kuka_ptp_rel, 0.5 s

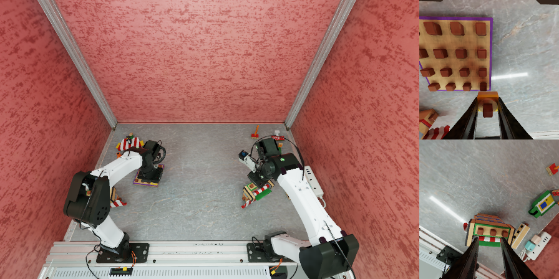R joints 14 70 70 -70 -1 -31, 249 -239 192, 33 10 -94, 68 -71 16, 37. L joints -16 98 66 -55 0 -8, 298 221 57, 6 -1 -100, -13 -99 0, 31. Camera -122 -36 893, 63 -1 -77, -1 -100 1

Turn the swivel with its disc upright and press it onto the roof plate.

L: PTP_REL {A1 0.57, A2 0.62, A3 -2.11, A4 2.81, A5 0.04, A6 0.41}
L: GRIP(17.9)
